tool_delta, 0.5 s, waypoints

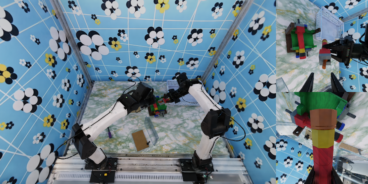R 196 694 491, -62 78 5, 40 37 -84, 26. L 93 602 434, 56 64 53, 75 -67 1, 26. Camera 896, 0 77 64, 100 0 0

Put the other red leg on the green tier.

R483480506505495505474 L500500500500500500501
